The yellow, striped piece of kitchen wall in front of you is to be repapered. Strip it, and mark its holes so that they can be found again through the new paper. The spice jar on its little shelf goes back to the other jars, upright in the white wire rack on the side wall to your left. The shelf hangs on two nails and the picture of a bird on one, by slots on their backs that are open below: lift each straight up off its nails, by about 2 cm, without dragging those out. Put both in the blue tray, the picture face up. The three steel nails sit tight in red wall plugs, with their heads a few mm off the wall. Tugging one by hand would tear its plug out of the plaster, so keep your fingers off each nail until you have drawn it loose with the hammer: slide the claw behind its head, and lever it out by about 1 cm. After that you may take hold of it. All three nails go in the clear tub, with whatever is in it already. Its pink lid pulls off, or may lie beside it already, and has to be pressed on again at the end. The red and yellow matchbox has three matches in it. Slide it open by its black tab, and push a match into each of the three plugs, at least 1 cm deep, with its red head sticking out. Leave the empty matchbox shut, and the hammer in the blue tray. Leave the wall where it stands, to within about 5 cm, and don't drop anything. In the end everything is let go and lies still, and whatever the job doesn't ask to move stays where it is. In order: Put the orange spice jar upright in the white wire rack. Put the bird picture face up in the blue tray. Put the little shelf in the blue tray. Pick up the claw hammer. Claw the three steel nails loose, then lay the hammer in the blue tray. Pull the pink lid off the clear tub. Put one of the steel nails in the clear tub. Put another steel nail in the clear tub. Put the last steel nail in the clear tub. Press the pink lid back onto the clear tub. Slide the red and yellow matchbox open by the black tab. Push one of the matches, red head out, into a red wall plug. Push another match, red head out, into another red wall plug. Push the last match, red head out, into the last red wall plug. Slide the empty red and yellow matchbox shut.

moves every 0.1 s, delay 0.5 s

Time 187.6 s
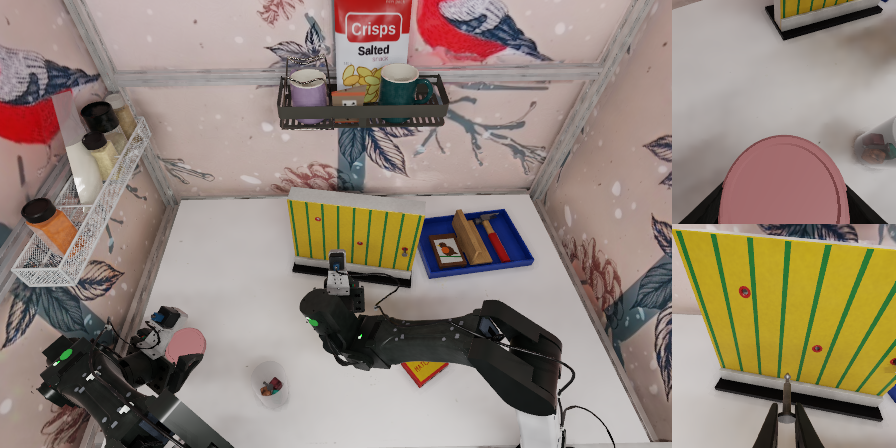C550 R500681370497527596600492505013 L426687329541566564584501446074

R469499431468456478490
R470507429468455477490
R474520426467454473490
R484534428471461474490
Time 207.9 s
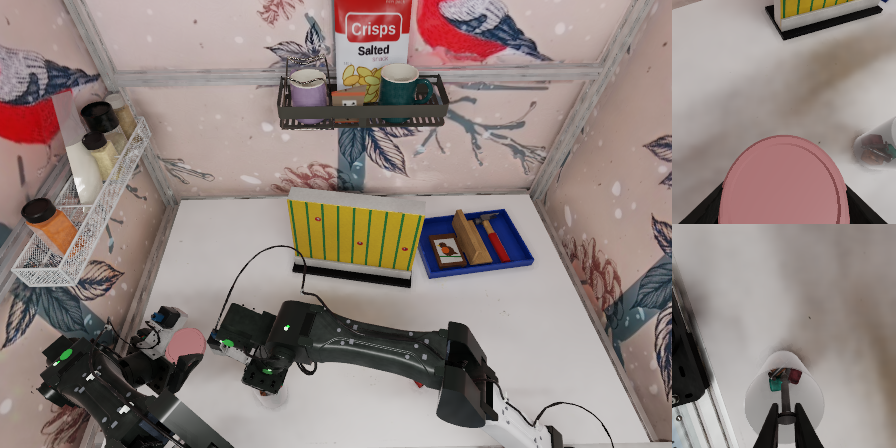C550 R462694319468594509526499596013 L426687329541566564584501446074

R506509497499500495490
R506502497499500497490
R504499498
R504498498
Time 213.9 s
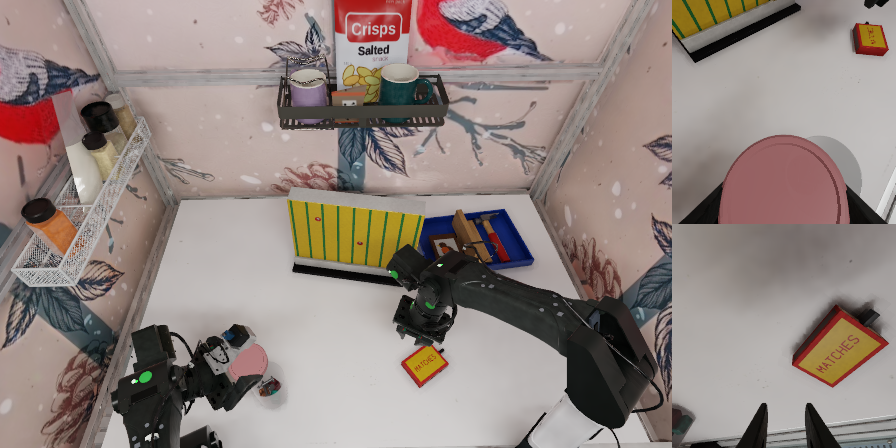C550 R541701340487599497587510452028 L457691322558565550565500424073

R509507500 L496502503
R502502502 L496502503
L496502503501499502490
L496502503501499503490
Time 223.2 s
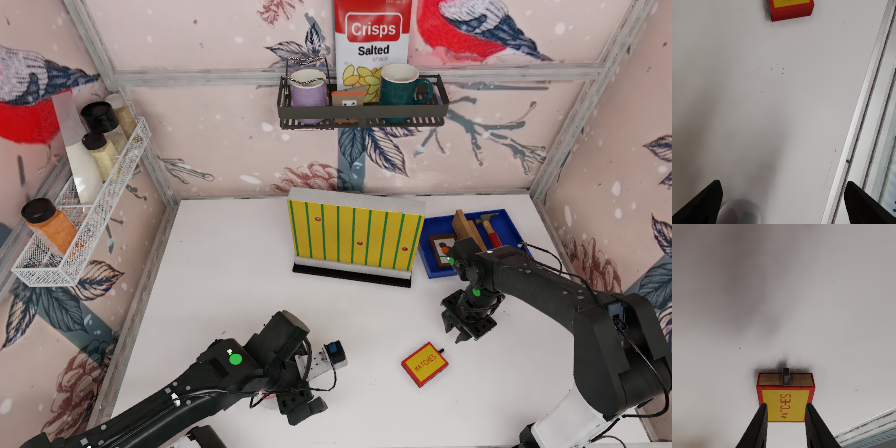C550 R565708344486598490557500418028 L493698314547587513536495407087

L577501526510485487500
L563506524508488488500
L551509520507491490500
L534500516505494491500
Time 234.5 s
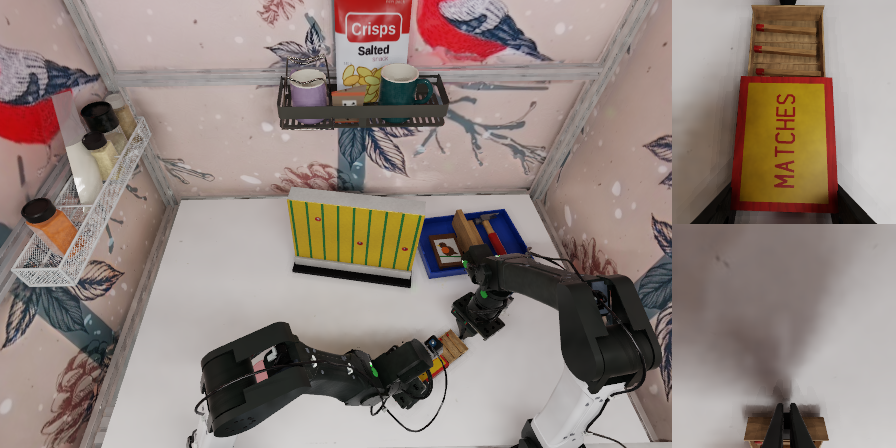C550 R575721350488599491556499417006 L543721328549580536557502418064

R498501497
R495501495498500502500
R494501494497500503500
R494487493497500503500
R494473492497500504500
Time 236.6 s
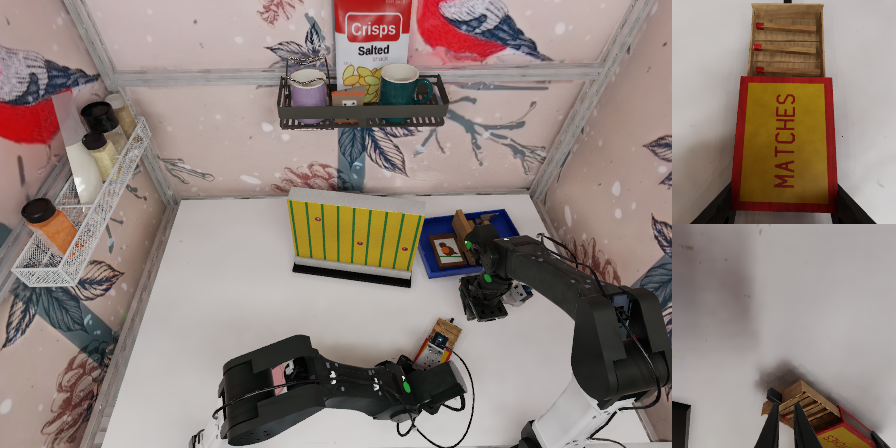C550 R576708356494600501519502402012 L548718326532579552586498449064

R492494489497502504500 L478511502503470509500
R492494489497501504500 L477510501503474509500
R492494489497501504500 L476510500503482510500
R492494489497501504500 L476509500504489510500
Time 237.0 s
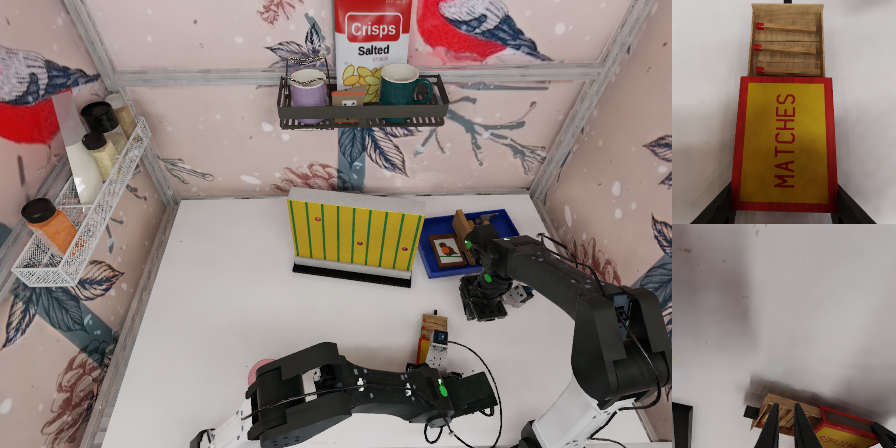C550 R576708356494600501517502402012 L551718327514580558598496482064

R492494489497501504500 L478509500504494510500
R492494489497501504500 L483509500504497509500
R492494489497501504500 L486509501504498508521
R492495490497501503500 L487509501504499508521
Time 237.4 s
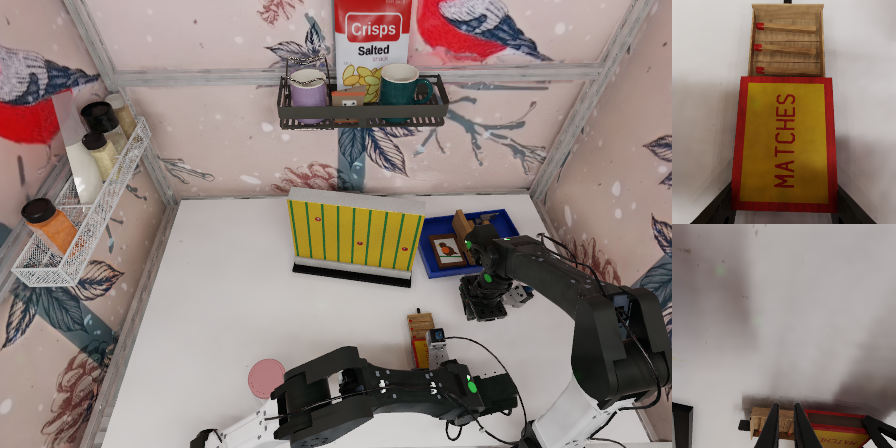C550 R576708356494600501517502401012 L552718328499581559599495510064

R493497492497501503500 L487509501504499508513
R495499494498501502500 L487509501504499508500
R497500497 L488509500504499508500
R497500498 L487509500503499508500
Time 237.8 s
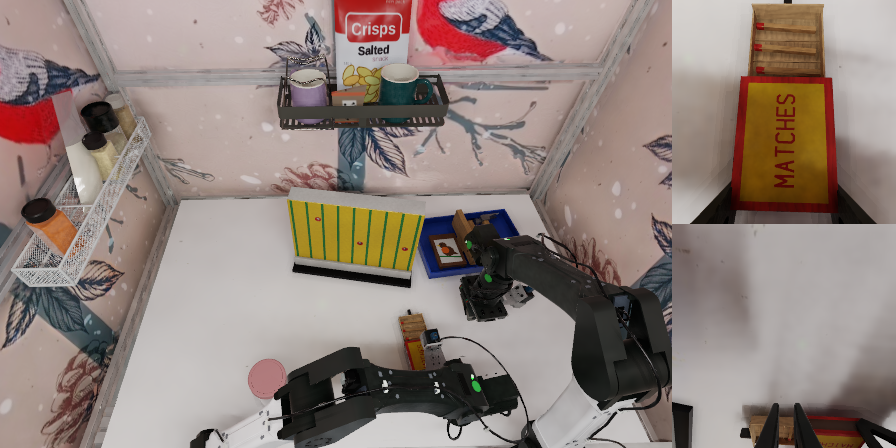C550 R576707355494600500517501401012 L549719327494581558599496516067

R497500498 L488496500503503508500
R497500497 L488483500503508508500
R497500498 L484470503505513507500
R497500498 L480457506507518505500
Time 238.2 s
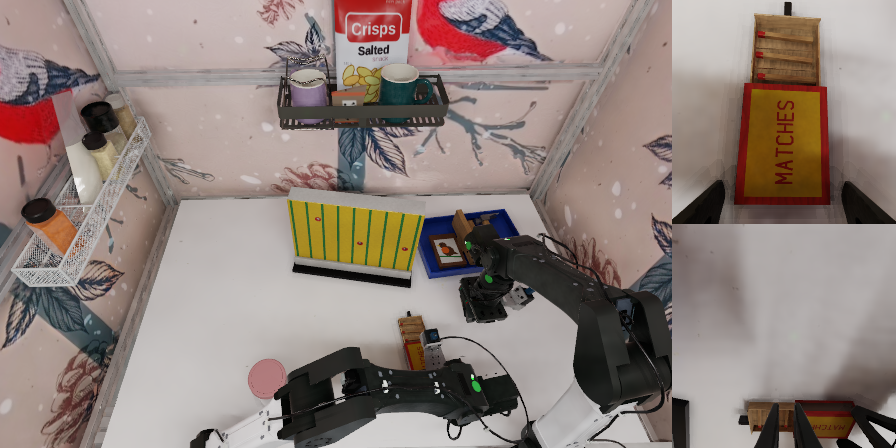C550 R575706354493600499516500401012 L549718327494581558599496516083

R482503498 L468454517514523500487
R467505499 L458459527519528496487
R449509500 L451467536523530494483
R440513504 L457467542526530491490
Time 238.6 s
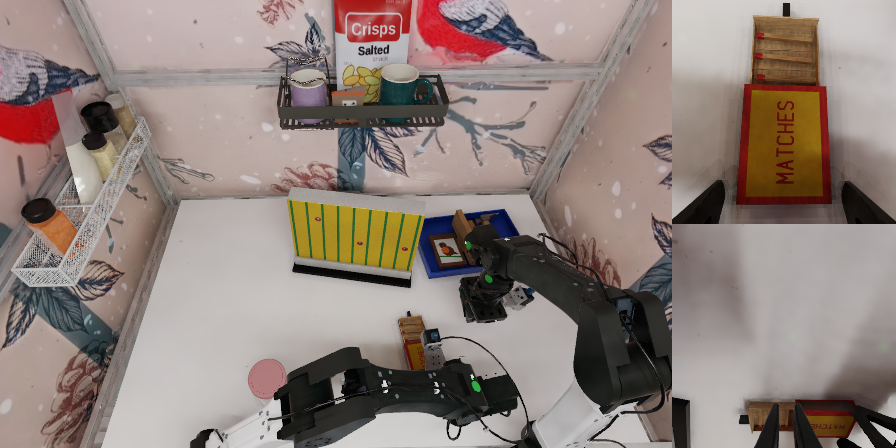C550 R575706354492600499515500401012 L549717327494581559599498513083

R437519506499503501500 L468463542527532488484
R438522507499505501500 L472461538527534487489
R458528507499505501500 L473459535527536486484
R477533506499506501500 L473458533527538486489
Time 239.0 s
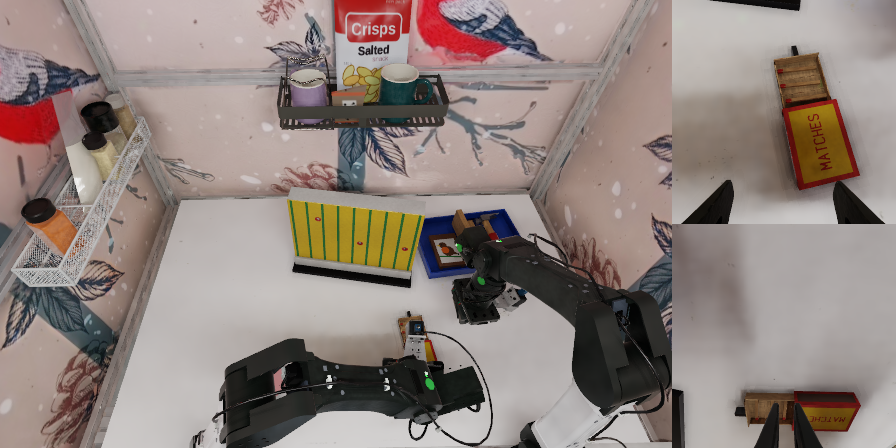C550 R568706352492600499518500402012 L534706329508577564599498490069

R492528505499505500500 L474457529528540487484
R498521503499504500500 L475457524528541488489
R501515501 L483462514526539490488
R503513500 L490468504523537491493
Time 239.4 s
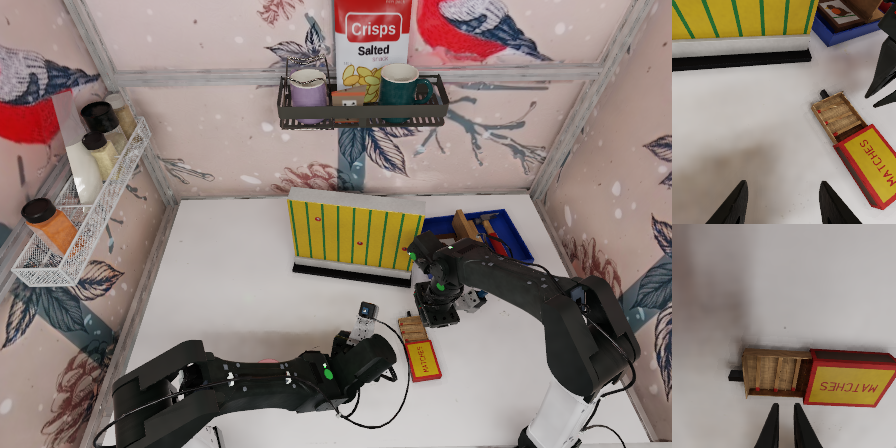C550 R548709352492600498521500402012 L514700341533561572593493464049

R503513498 L504478493517530494500
R503513497 L512489487510522497500
R503513497497501499500 L513497486506515499500
R504513497497501499500 L510500489503509499500
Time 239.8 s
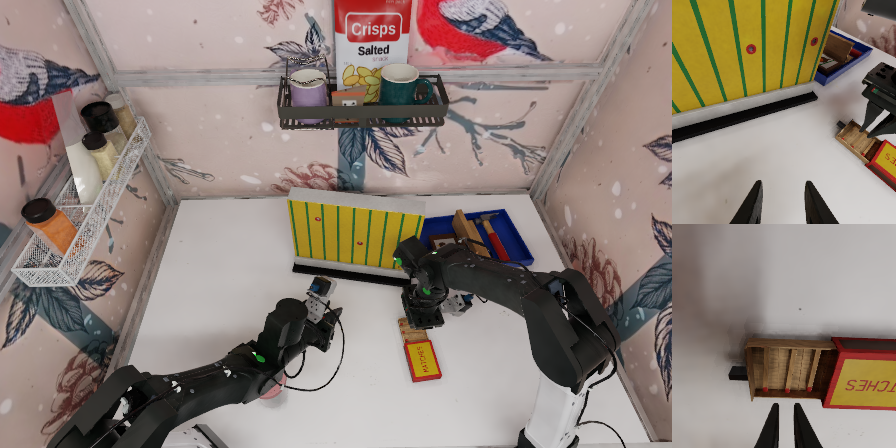C550 R544714354491600500517501401012 L497691356556541572580493441029

R504513497497501499500 L506502493502506499500
R503513497497501499500 L504504495501504500500
R503513497 L503505496
R503513497 L503506496
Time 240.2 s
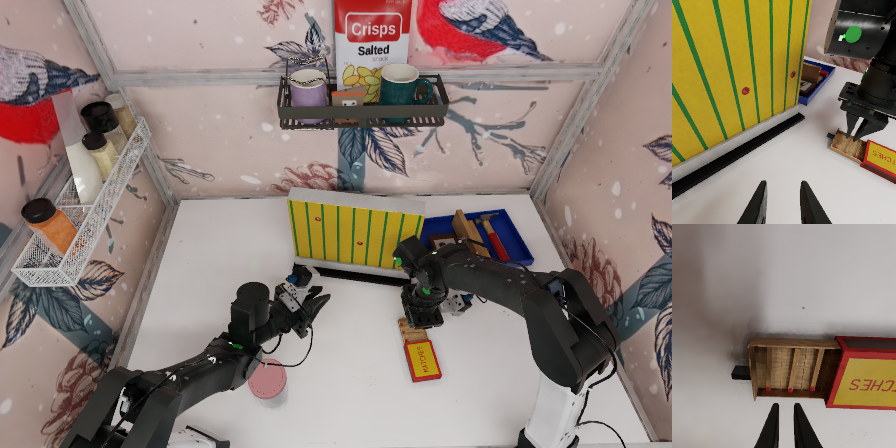C550 R544714354490600500517502401012 L494684358574527562565498424024

R503513497 L502506497
R503513497497500499500 L502506497
R503513497497500499500 L502506497
R503512497 L502506497
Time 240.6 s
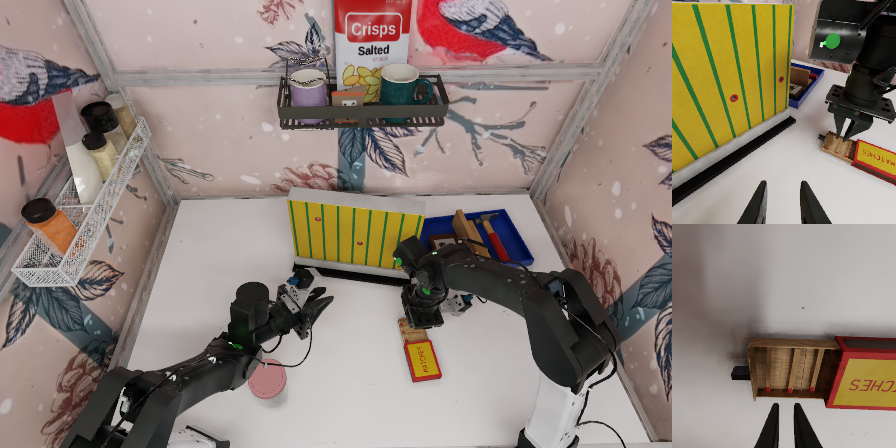C550 R544714354490600500516502401012 L496682356577525559561500421024

R502510498 L502506497
R502509498 L502506497
R502509498 L502505497
R502509498 L501505498
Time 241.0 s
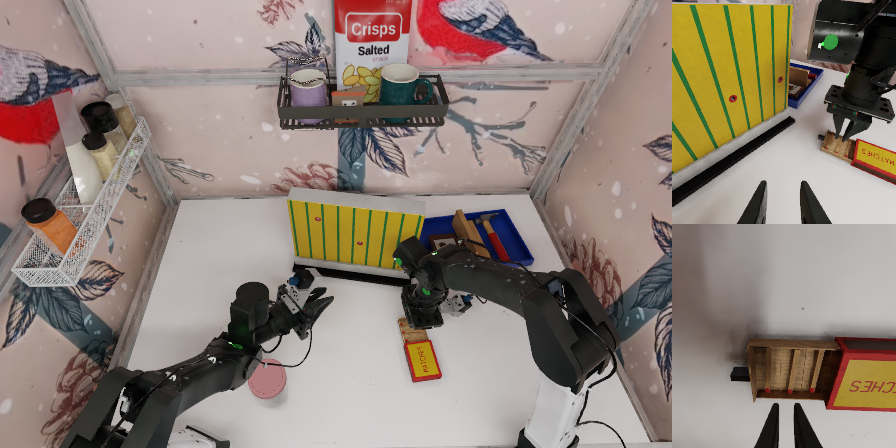C550 R544714354490600500516502401012 L496682356577525559560500420024

R502509498 L501505498
R502509498 L501505498
R502509498 L501505497
R502508498 L501505497
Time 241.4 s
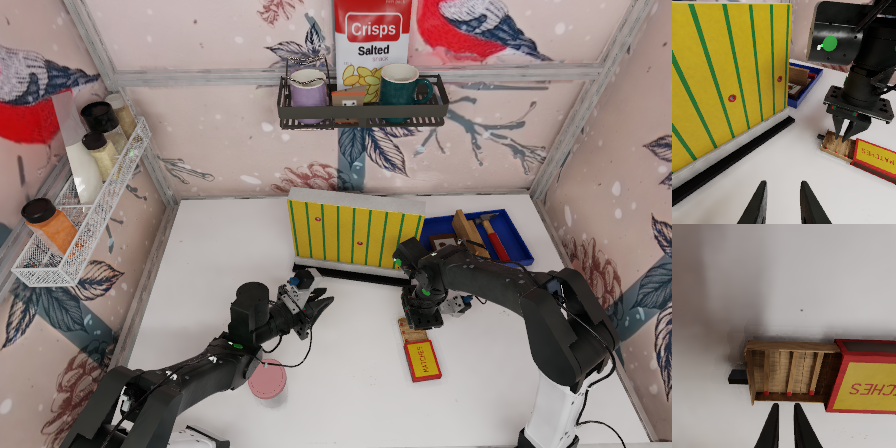C550 R544715354490600500516502401012 L496683356577525558560500420024

R501505498 L501504498
R500502499 L501503499
L501503499
L501503499
L501502499
L501502499
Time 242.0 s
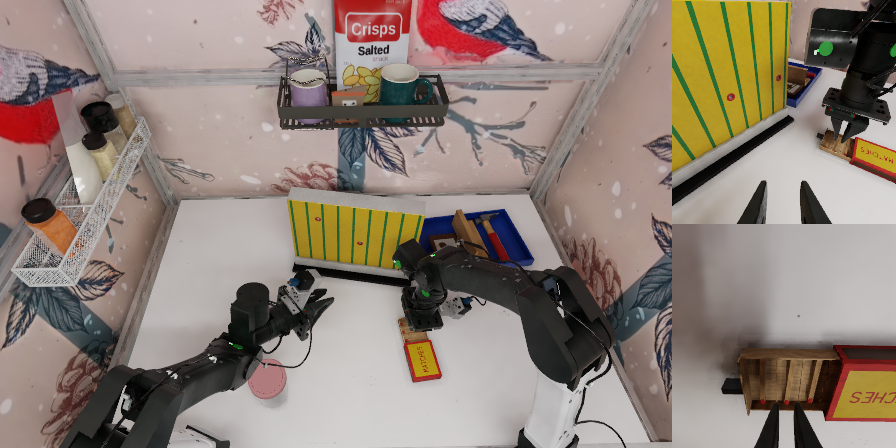C550 R544717353491600498516500401012 L496683356578525558560500420024

R505501500500501500500 L501502498
R510503500 L501502499
R513505500500502500500 L501502499
R512505502 L501502499
R506506503 L501502499
R501507504 L501502499
R499505503 L501502498
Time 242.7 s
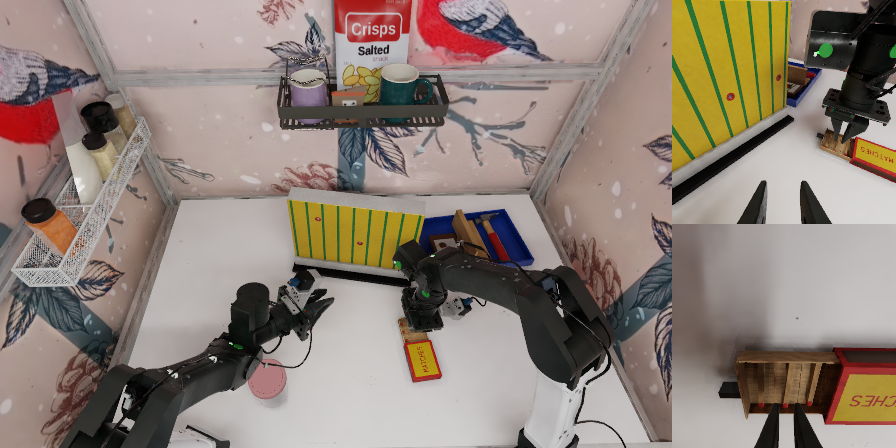C550 R545718353491600498516499401012 L496683356578525558560500420024

R498502503 L501502498
R499501503 L501502499
R499501503 L501502498
R499501503 L501502498
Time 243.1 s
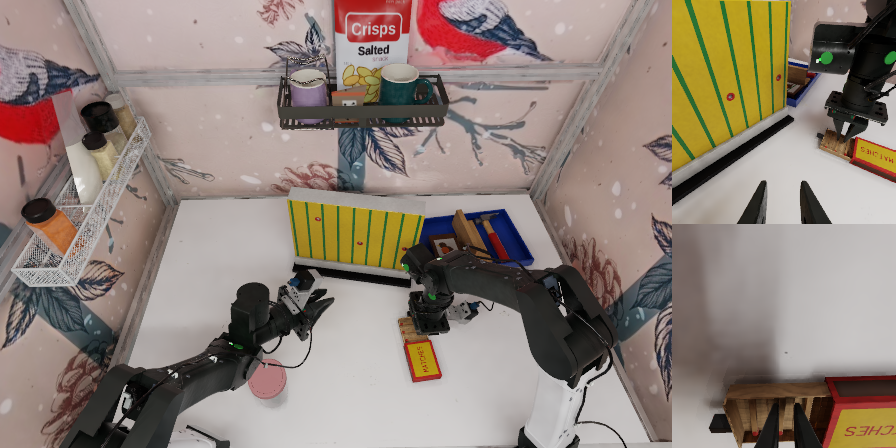C550 R549721353492600496513497401012 L496683356578525558560500420024

R499501503 L501502498
R499501503 L501502498
R499501503 L501502499
R499501502 L500502499
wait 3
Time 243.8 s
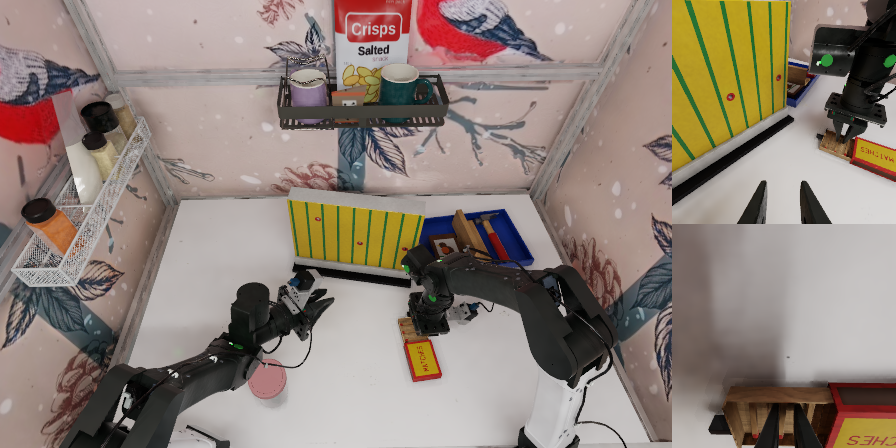C550 R549722353491600497514498401012 L496683356578525558560500420024

hold
R500501501501500499489
R500501501501500499489
hold
R501501502
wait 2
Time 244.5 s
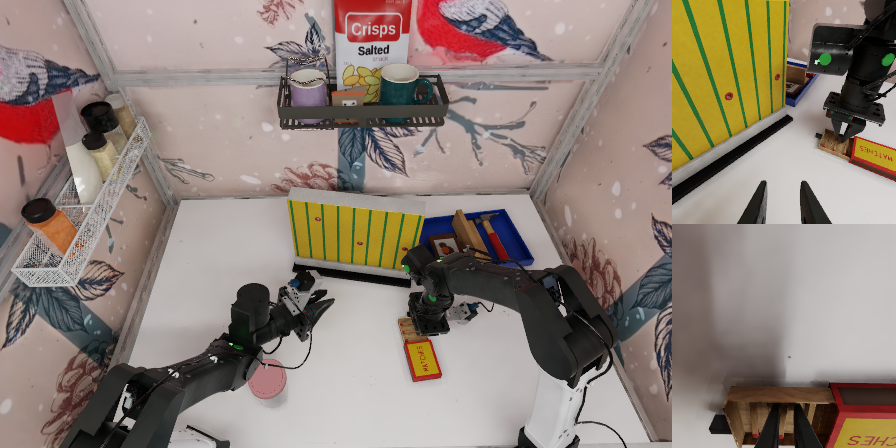C550 R549722353491600497514498401007 L496684356578525557559500419024

hold
R501500502
R501500502
R501500502
R501500502
R501500502
R501500502
R501488502 L511504496500508499500
R501476502 L521507492501515498500
R498462499501497499498 L532510487502524497500
R495450496501494499498 L539504485504530496500
R487440484501482497498 L539495487507530494500
R481434472502472495498 L535490488508528494500
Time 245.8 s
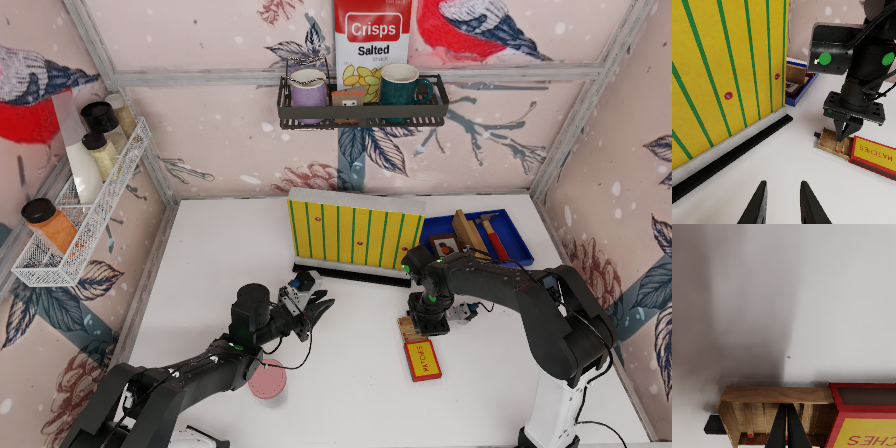C550 R549722353491600497514498401003 L496684355578525557559500419024

R474433472501465494498 L523489490507519495500
R472434477499463494498 L514489493506512496500
R473446501497473496498 L507489497504506497500
R476462519494482497498 L505491500503503498500
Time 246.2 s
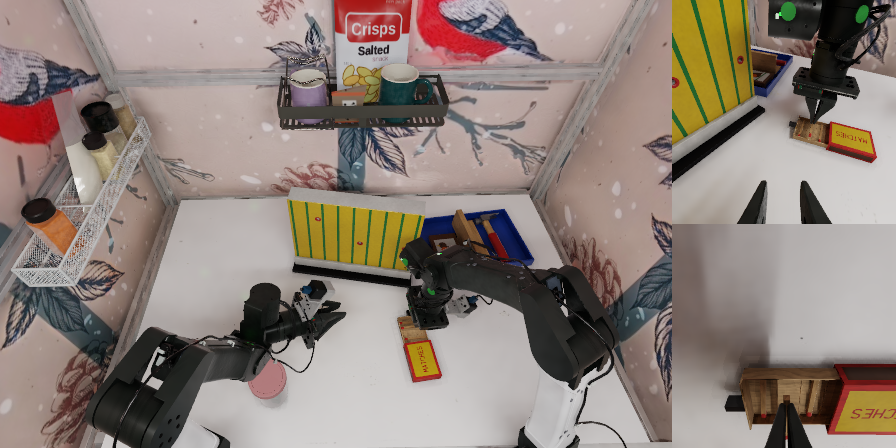C550 R547716355492600499517500401003 L504692352589527538541495409024

R484482522491490497498 L504493502502502499500
R490489516490494498498 L504494502
R500488501491496499498 L504494502
R504486491492497499498 L503494503
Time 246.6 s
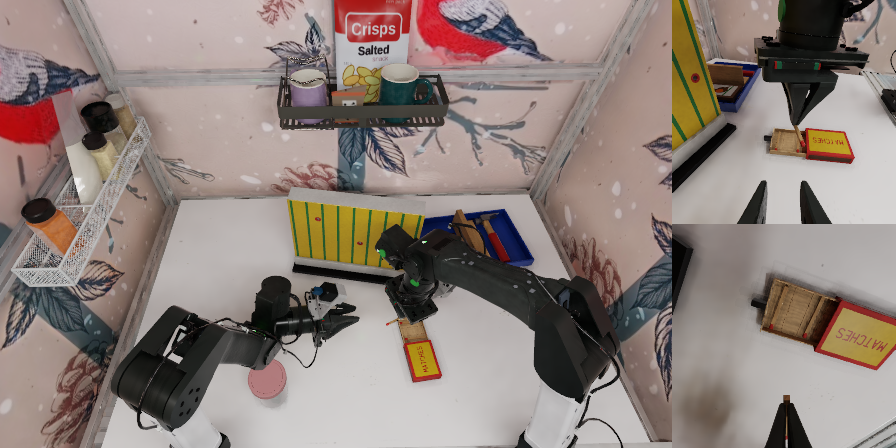C550 R534697352492600503547507412003 L511691349595522522523498403024

R506487485493498499498 L503494503
R505489486494499500498 L503494503
R504491488495499500498 L503494503
R503491489496499500498 L503494503
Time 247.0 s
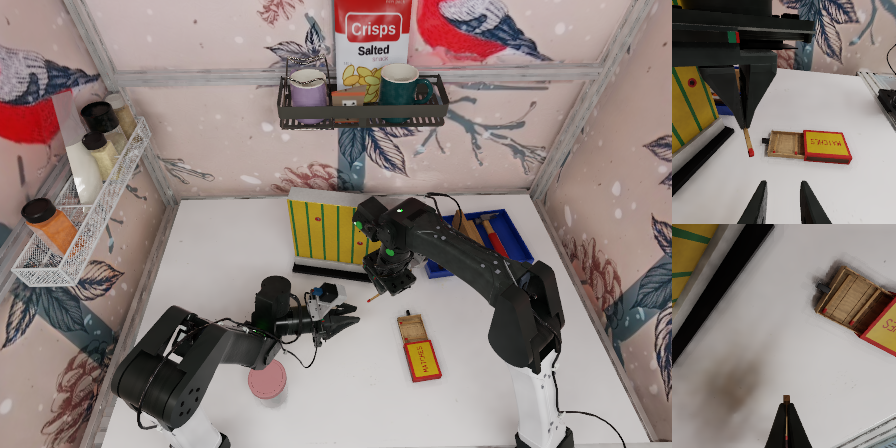C550 R525692364492600501557505418003 L511691349595521521522499402024

R503491489496499500498 L503496502
R503491489496499500498 L502497501
R503491490496499500498 L502497501
R503491490496499500498 L502497501
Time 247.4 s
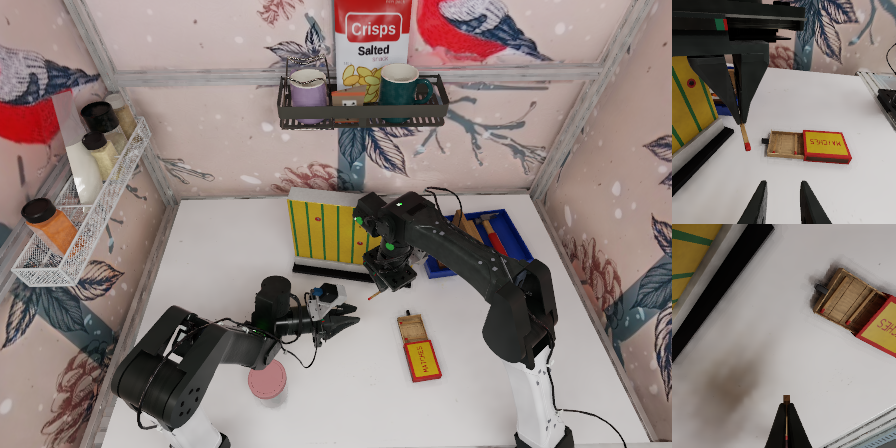C550 R525691364493600498557502418003 L511690349596521521522499402024

R503491490496499500498 L502497501
R503491490496499500498 L502497501
R503491490496499500498 L502498501
R503492492497500500498
R502494494
R501496496
R500496498
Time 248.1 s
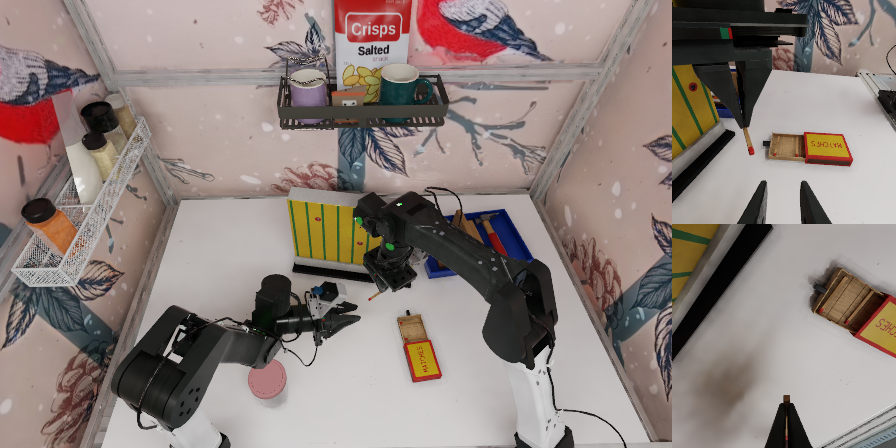C550 R526691363493600498558502418003 L511690349596520521522500402024

R500496499
R500496499
R500496499
R500496500
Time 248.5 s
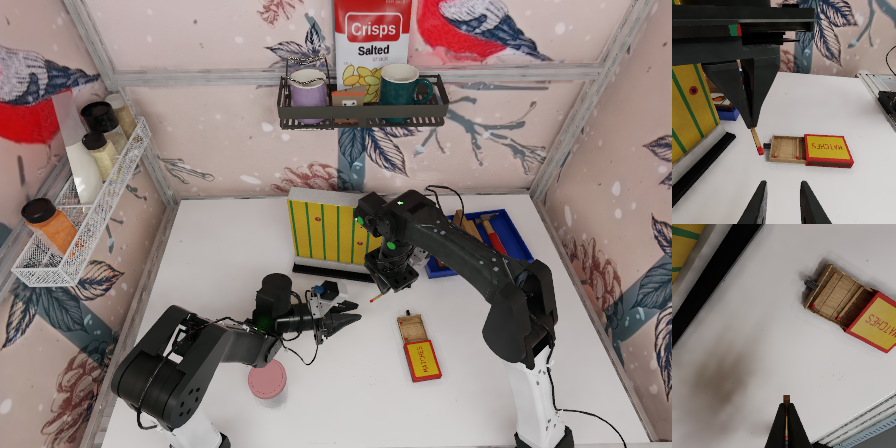C550 R526690361494600495558499419003 L512689350596520521521501402024

R500496500
R500496499
R500497499
R500497499
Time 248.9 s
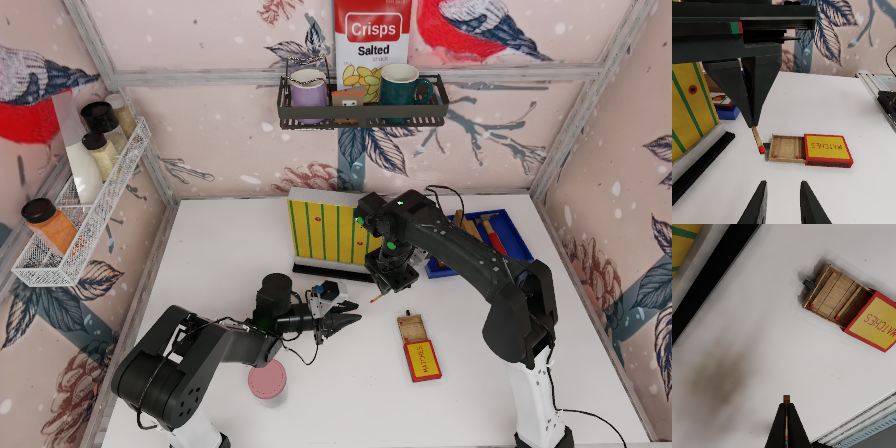C550 R526690361494600494558499419003 L512689349596520521521500402024

R500497499 L503500503499492500500
R500497499 L506501506499484501500
R500497500 L508501509499477502500
R500497499 L504500513499472502500
R500497499 L501496519500468501500
R500497499 L499494522500466500500
R500497500 L499495523500472499500
R500497500 L499494524500478499500
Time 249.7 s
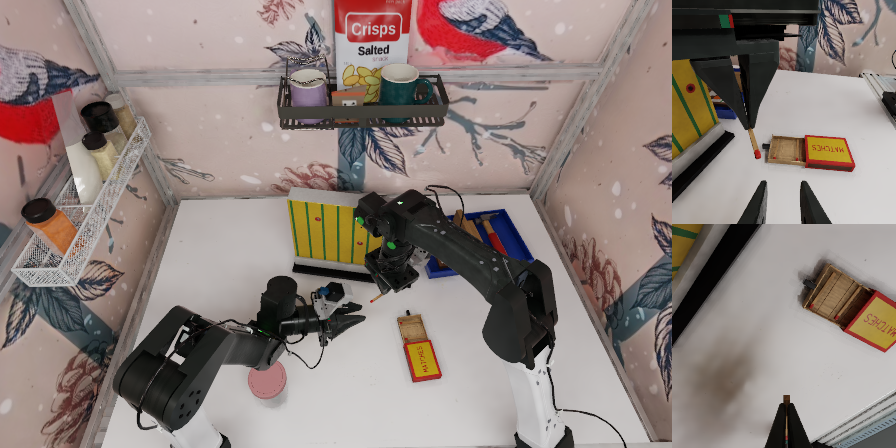C550 R526690361494600494558499419003 L514690349594522525525499403024

R500497500 L500493525501484498500
R500497500 L505493524501489498500
R501498498 L503495519501491498500
R497497495 L499495516501492498500
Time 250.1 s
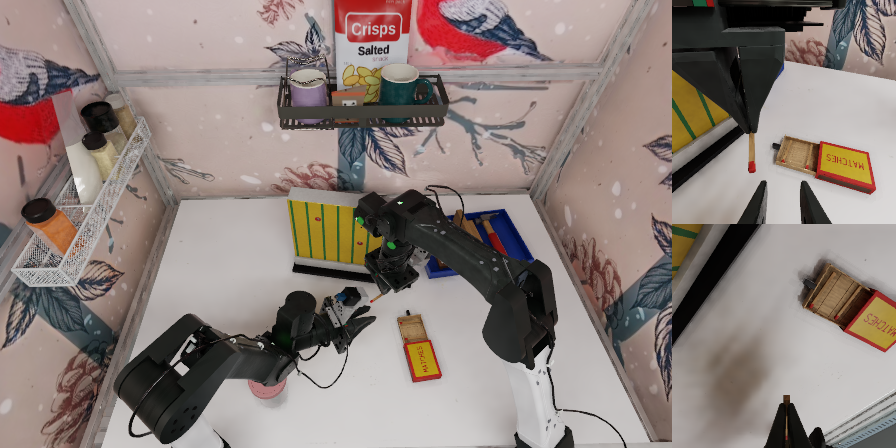C550 R526690361494600494558499419003 L519692350586526544545500411024

R497498495 L494496512501493498500
R497498495 L494497512501493499500
R498497495 L494497511501493499500
R497497495 L494497512501493499500
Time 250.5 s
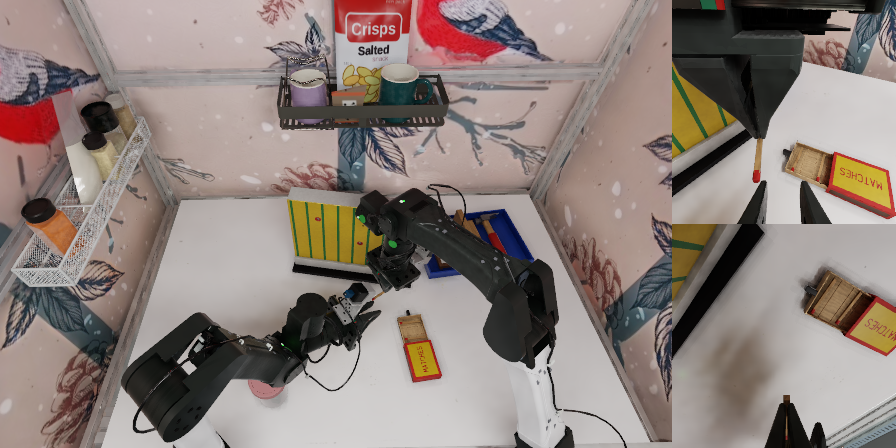C550 R527690363494600496557500418003 L522691353582527551553500415024

R497498495 L494497512501493499500
R497498495 L494497512501493498500
R498498495 L493497511501493499500
R498498494 L494497511501493499500
R498498494 L494497511501493499500
R498498494 L493497511501493499500
R498498494 L493497511501494499500
R498498494 L494497511501494498500
R498498495 L494497511501494498500
R499498495 L494497511501494499500
R500498495 L494496511501494498500
R500498495 L494496511501494498500
R500498495 L494496511501494498500
R500498495 L494496511501494498500
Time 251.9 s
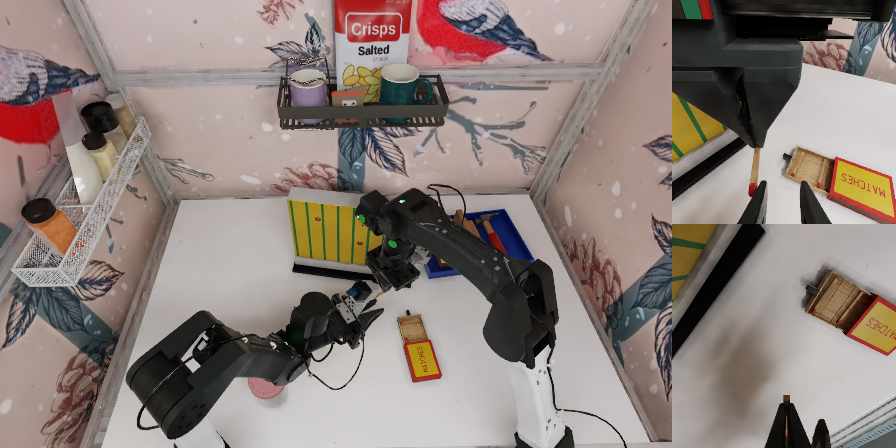C550 R527690363494600496557500418003 L523691354581526552554500416024

R500498495 L494496511501494498500
R500498495 L494496511501494499500
R500498495 L494496510501494499500
R501498495 L494496509502495499500
R501498495 L495496509502495499500
R501498495 L495496509502495499500
R501498495 L499496502501500499500
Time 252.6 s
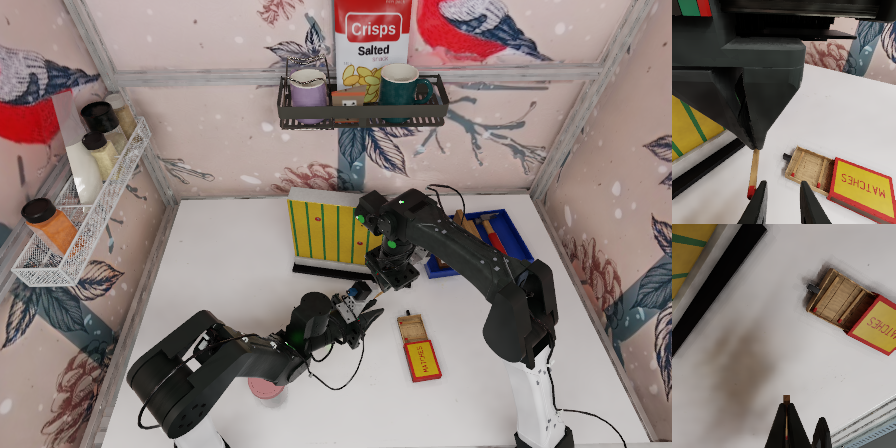C550 R526690363494600496558500418003 L523691354581526552554499416024

R501498494 L503496496500505498500
R501498494 L506497490499509498500
R502498495 L508497485498512497500
R503498497 L507500487497510499500
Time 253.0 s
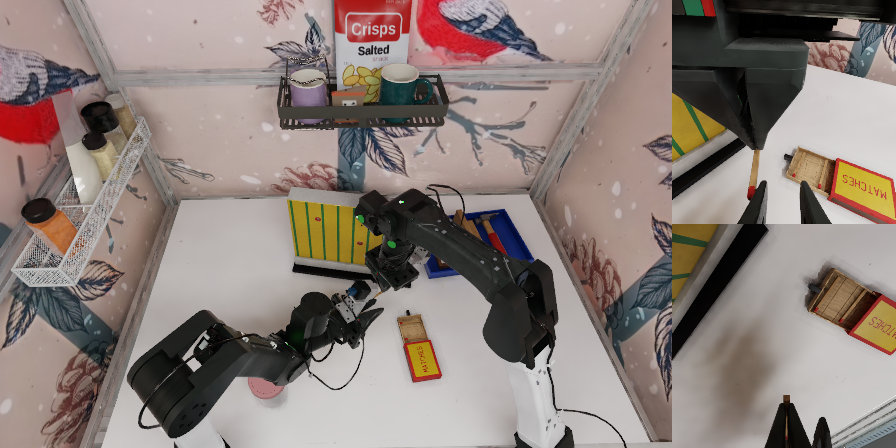C550 R526690363494600497557501418003 L523691354581526553555499416024

R503498499 L504503490497507500500
R503498501 L501510493495504503500
R502498503 L497518494493501506500
R502498503 L494519499493497507500
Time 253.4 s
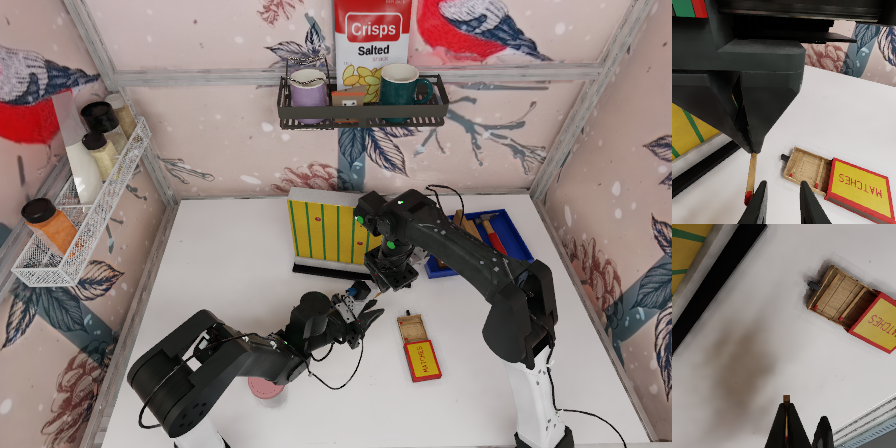C550 R526690362494600496558500418003 L523691354583526550552498415024

R502498503 L491519503495494507500
R502498503 L488515509497490507500
R503498502 L486513514499487506500
R504498501 L487512512499489506500
